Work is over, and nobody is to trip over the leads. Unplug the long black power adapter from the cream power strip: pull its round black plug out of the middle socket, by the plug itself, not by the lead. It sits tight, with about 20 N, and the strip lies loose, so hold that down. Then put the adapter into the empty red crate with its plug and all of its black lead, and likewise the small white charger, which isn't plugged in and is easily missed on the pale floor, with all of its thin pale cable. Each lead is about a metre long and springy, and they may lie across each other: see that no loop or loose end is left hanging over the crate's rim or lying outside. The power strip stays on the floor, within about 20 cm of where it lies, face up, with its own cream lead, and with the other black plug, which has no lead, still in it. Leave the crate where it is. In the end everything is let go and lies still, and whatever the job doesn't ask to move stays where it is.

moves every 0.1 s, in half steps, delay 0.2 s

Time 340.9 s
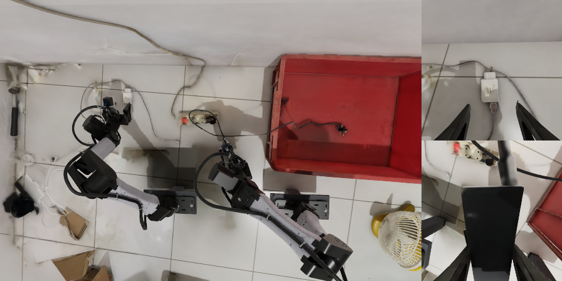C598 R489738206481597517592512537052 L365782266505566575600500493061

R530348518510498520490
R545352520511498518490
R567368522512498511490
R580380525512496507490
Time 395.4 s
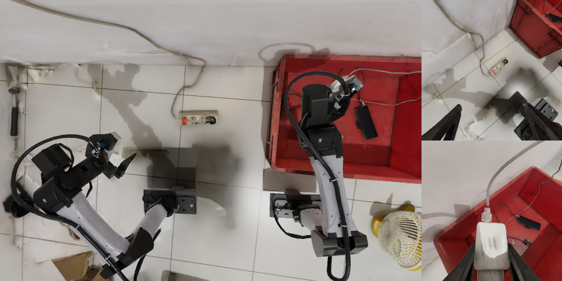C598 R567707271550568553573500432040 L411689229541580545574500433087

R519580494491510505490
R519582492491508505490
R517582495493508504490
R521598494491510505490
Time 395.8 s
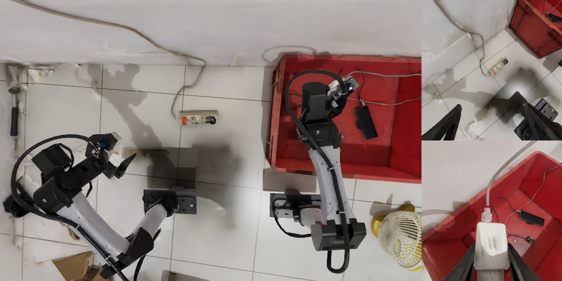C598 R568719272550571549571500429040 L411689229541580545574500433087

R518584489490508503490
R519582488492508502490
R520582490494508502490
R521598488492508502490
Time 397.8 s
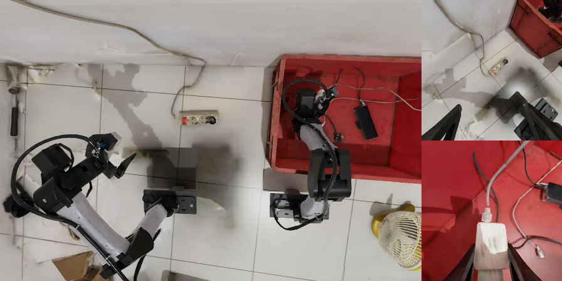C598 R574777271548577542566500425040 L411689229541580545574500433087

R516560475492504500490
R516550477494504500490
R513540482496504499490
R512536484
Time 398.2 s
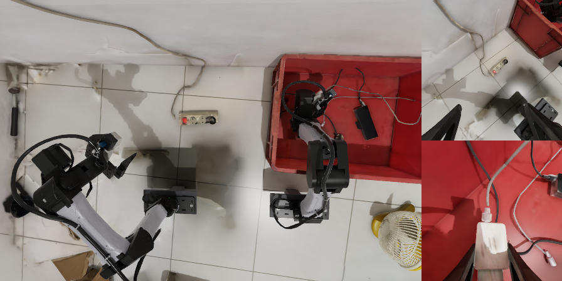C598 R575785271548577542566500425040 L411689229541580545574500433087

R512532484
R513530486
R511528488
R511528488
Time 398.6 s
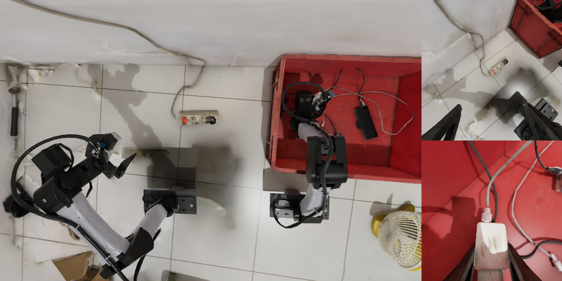C598 R575789270548577541565500424040 L411689229541580545574500433087

R512522490
R512514492
R511510495
R511508495
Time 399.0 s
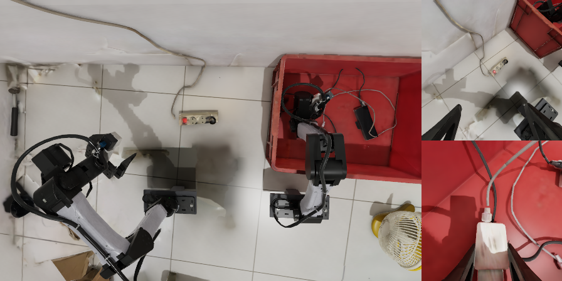C598 R575792269548578541565499424040 L411689229541580545574500433087

R511508495
R511508495
R509508495
R507504496
hold
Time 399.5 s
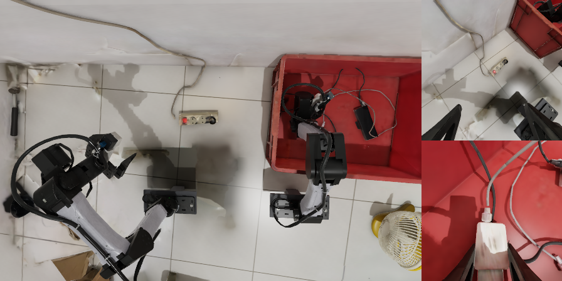C598 R576793269548578540565499424040 L411689229541580545574500433087

hold
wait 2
R502498499499500498526
R502498499499500498526
R502498499499500498522
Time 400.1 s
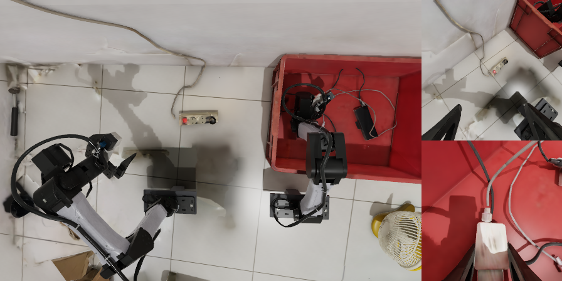C598 R576793268549578540565499424041 L411689229541580545574500433087

hold
hold
hold
hold
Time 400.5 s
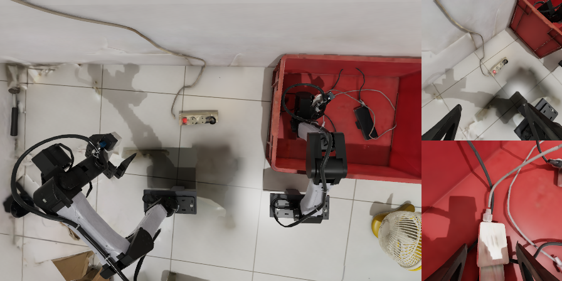C598 R577793268549577540564498424065 L411689229541580545574500433087

hold
R495452497495498506500
R493404496492496509500
R491354505498492513500
R491326519507488517500
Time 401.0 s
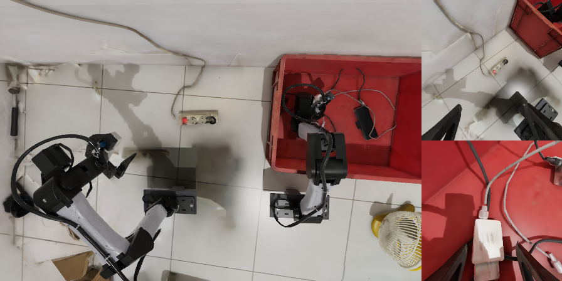C598 R577792265549580535564493424065 L411689229541580545574500433087

R492334502504478515500
R493350490502472514500
R495354476500462513508
R496360466497454511508
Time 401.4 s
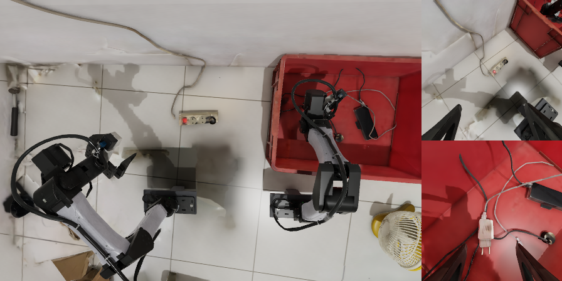C598 R578767265544583535568494427065 L411689229541580545574500433087

R498362459497450511507
R496366457496446509500
R493362462499444511506
R493350475503444510500
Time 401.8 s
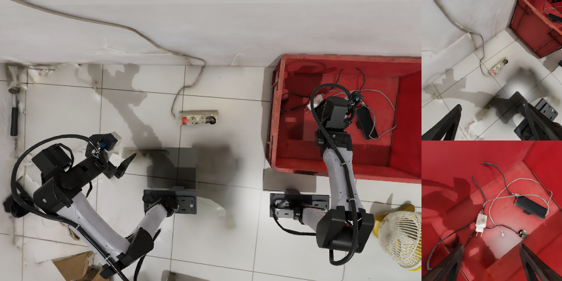C598 R581744257534586537580494440075 L411689229541580545574500433087

R494342479507442510506
R493342477509442508500
R492344473509442508506
R490344472509440508500
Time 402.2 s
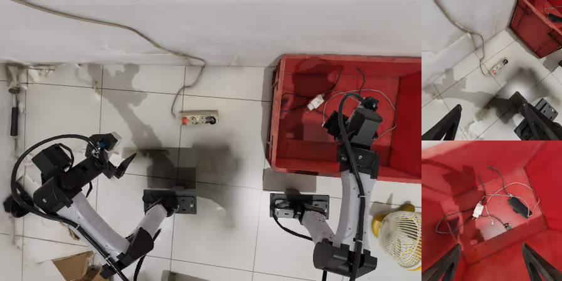C598 R584723249522590538591494460082 L411689229541580545574500433087

R486388489510454507500
R481434506514466506500
R474474505510478507500
R475484501507486508500
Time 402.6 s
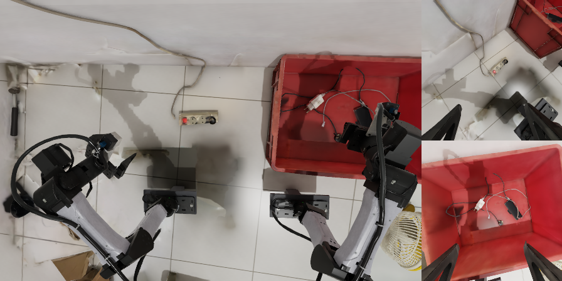C598 R586703244513590541598495480087 L411689229541580545574500433087

R479484500506492507500
R482484501506494507500
R486484502506496505500
R490484501505496503500
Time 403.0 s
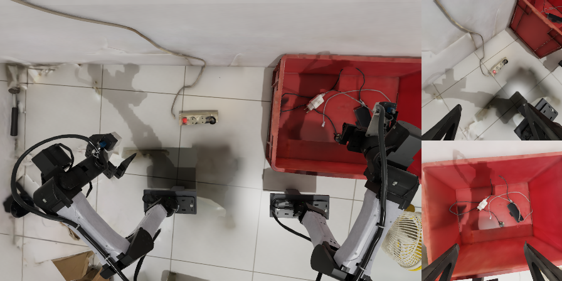C598 R585703244509590543599497485087 L411689229541580545574500433087

R494486500
R496492499
hold
hold
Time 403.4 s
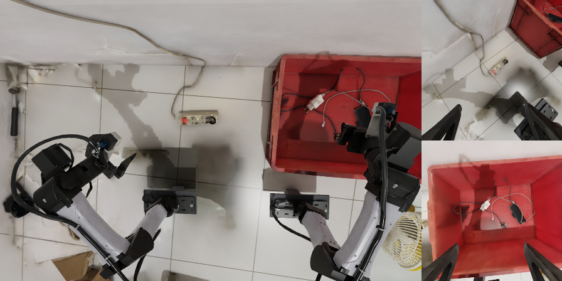C598 R583701244507589545599499487087 L411689229541580545574500433087

hold
hold
hold
hold
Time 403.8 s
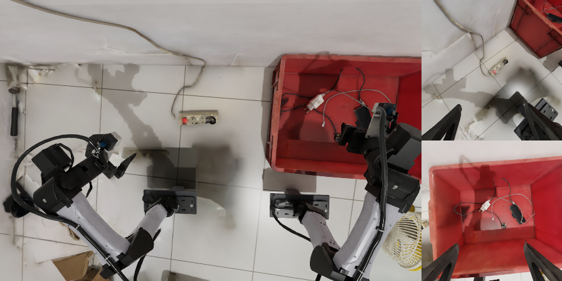C598 R583700244506589545599499487087 L411689229541580545574500433087

hold
hold
hold
hold
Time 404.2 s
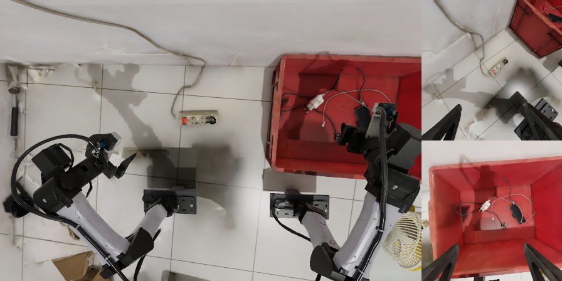C598 R583700244506589545599499487087 L411689229541580545574500433087

hold
hold
hold
hold
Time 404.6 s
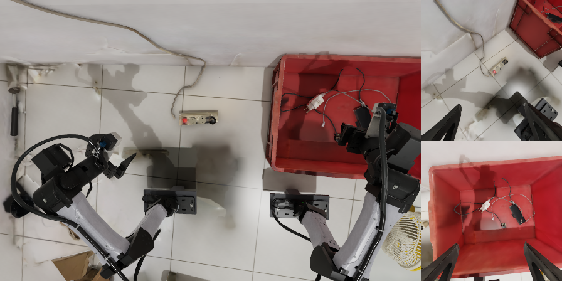C598 R583700244506589545599499487087 L411689229541580545574500433087

done
